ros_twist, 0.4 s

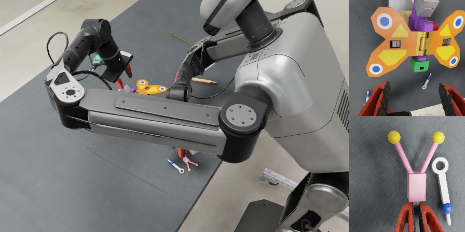R 211 89 36, -17 21 -96, 37 92 13, 6. L 439 58 243, -8 -30 -95, -1 -95 30, 41. Camera -115 694 983, 34 -58 -74, -86 -50 0

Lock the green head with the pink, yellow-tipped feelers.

right_twist: {linear: {x: 0.001, y: -0.001, z: 0.029}, angular: {x: 0.00, y: 0.00, z: 0.00}}
right_gripper: {position: 0.000}
left_twist: {linear: {x: -0.027, y: 0.037, z: 0.034}, angular: {x: 0.00, y: 0.00, z: 0.00}}
left_gripper: {position: 0.042}
